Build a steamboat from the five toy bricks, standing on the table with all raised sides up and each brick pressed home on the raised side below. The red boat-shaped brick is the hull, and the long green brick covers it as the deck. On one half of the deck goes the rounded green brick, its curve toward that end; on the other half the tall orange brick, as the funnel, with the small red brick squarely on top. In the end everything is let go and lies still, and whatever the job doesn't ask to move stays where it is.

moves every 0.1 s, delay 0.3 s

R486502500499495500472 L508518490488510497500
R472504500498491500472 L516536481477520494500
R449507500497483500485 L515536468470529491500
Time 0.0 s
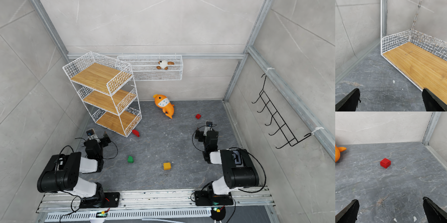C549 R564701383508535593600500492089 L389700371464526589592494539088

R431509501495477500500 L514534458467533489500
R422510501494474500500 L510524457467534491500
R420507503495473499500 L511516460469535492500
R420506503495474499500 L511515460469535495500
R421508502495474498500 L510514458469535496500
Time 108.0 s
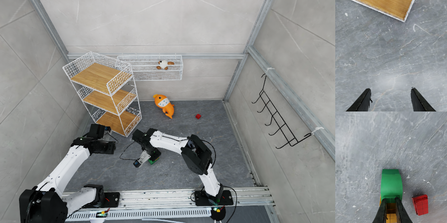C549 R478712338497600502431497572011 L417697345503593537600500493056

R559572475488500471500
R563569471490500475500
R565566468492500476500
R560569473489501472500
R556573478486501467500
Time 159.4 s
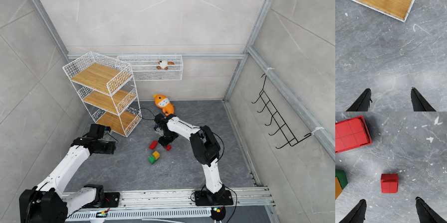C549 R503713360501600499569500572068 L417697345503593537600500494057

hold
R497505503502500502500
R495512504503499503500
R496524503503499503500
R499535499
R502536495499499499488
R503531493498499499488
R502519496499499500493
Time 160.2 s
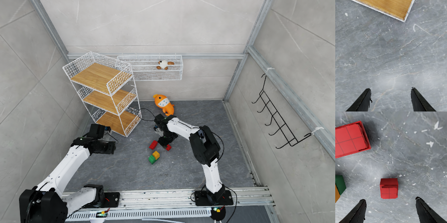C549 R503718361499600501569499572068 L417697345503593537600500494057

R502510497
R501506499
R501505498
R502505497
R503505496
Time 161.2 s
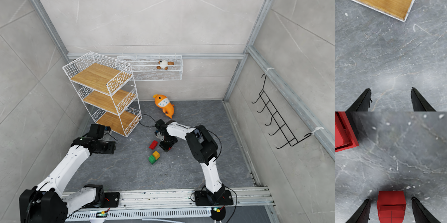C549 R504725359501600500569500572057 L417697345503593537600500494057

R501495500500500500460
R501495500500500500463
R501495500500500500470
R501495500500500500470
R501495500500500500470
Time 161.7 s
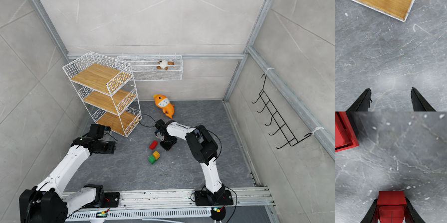C549 R504725359501600500569500572032 L417697345503593537600500494057

R503488497499500499490
R505482494497500498490
R505470492497502498490
R503458493497504499490
R492443490498507501490
R481434485498509502490
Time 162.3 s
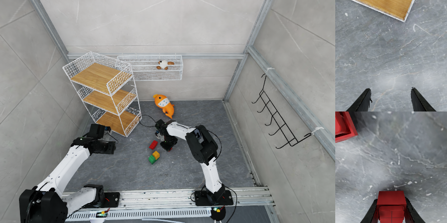C549 R505724357504600496569500572032 L417697345503593537600500494057

R464435479499507504490
R453442473500504506490
R460467472499501505490
R471490475499499504490
R485508482
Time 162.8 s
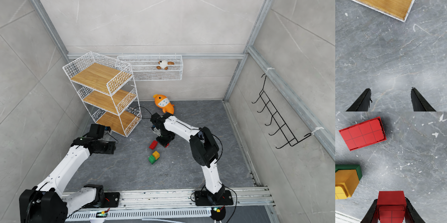C549 R495703354500600498571501570032 L417697345503593537600500494057

R491514488498502501490
R492514493498503501490
R490512495499503502490
R491509496499503502490
R493509496
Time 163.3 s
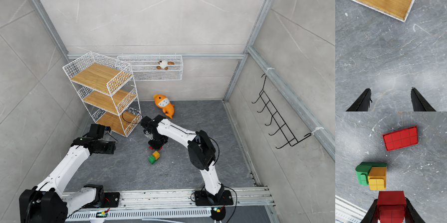C549 R489702347500600496569503572032 L417697345503593537600500494057

R494507498
R495506498
R495506498
R495506498
R496506498
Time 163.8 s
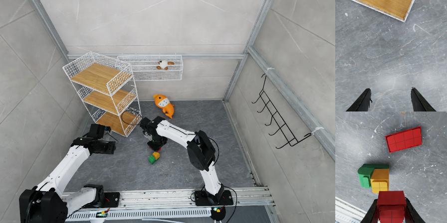C549 R488703347499600497570503572032 L417697345503593537600500494057

R498505498
R499503499
hold
hold
hold
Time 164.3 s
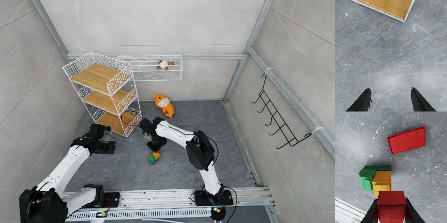C549 R486705346498600495571505570032 L417697345503593537600500494057

hold
R499502497
R497505493
R496507491500500499490
R496506491
R497503496
R499505498500501499490
R500506498
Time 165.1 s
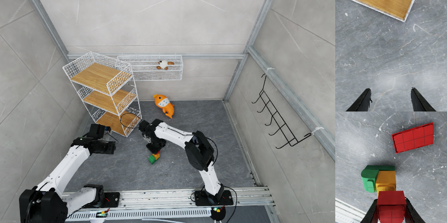C549 R485707343498600495570505571032 L417697345503593537600500494057

R500506498
R500507499
R500506500
R500506501
R501504500
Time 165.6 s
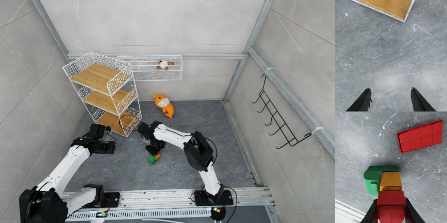C549 R485709342499600494571505570032 L417697345503593537600500494057

R501502501
R501502501
R501502500
R501502500
R501502501
R501502501
R501502500
R500504503500501500490
R498507505500502502490
R498508506499499498490
R497509506498496495490
R497510505502496494490
R498511504506497494490
R501513501508502498490
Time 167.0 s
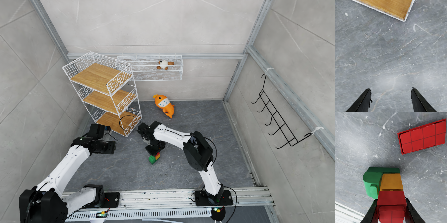C549 R484710342500600494571504570032 L417697345503593537600500494057

R504516499508508502490
R506520500502508504490
R508523500496506504490
R509528501490499499490
R511533498485493494490
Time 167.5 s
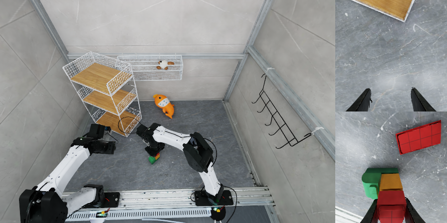C549 R484710342498600501573501569032 L417697345503593537600500494057

R512538495486496487490
R514544492488499482490
R521550485491500480490
R527556481492499479490
R534559476492498479490
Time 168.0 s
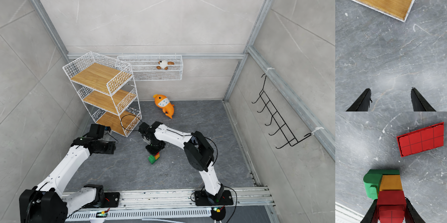C549 R484710343497600493572507569032 L417697345503593537600500494057

R542563471490498478490
R543562473488498480490
R544563475485499479490
R541562478484499478490
R538562479484499478490
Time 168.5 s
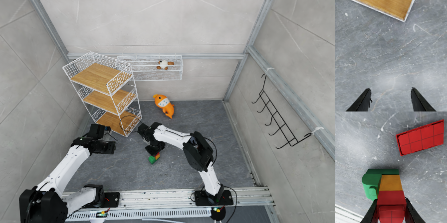C549 R484710343497600497572504569032 L417697345503593537600500494057

R536562477484498478490
R536562476484498478490
R525542482489498485490
R514523489493499492490
R506507495495499497490
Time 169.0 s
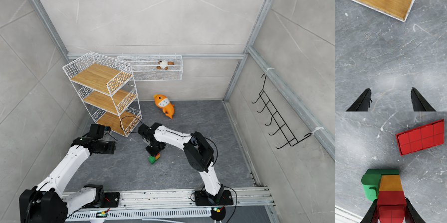C549 R485711342498600497572504569032 L417697345503593537600500494057

R498495500498499502490
R500498500
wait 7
R500498499498499500528
R500498499498499500528
R501498499498499500524
R501497500
R500495501
R499495501
R499495502
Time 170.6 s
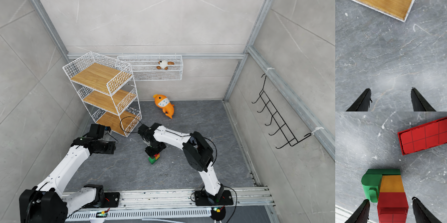C549 R485712342498600494572505569059 L417697345503593537600500494057

R499496502
R503491499499500499500 L512499495497505501511
R506484497498500498500 L525498490494510501511
R502471500502499501500 L547496487489519502507
R499462503505499504500 L562493488486525503500
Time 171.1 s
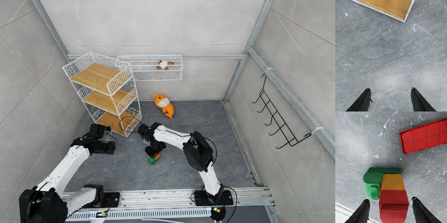C549 R485710341499600494571505570059 L417697345503593537600500493061

R517462493512497510500 L571495488485526505500
R535462483519495515500 L571497486484525507500
R558472467521493516500 L570500485484522509500
R562482465522493516500 L569500486485520510500
R562494465521494515500 L569507487486518510500
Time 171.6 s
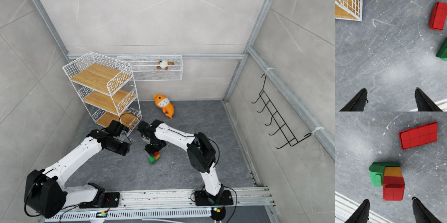C549 R490701338494600498569506572059 L444695342510597520590500457068

R564501464519495513500 L568513487487516510500
R551501473516497511500 L555518489490512509500
R539499482513499510500 L543518492493509507500
R520500494509501505500 L520511493495504505500
R510504500505501501500 L506504495497501504500
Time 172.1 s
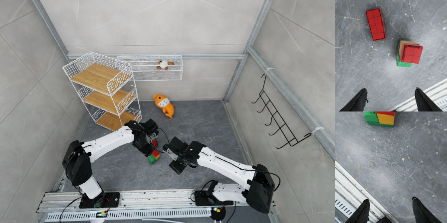C549 R519697318475595517562503578059 L476699341503600504574500433068

R504505503 L497501495497499503500
R502506504 L496501495497499503500
R502505504 L497501496498499502500
R502505504 L497501496498499502500
R501503504 L498501497
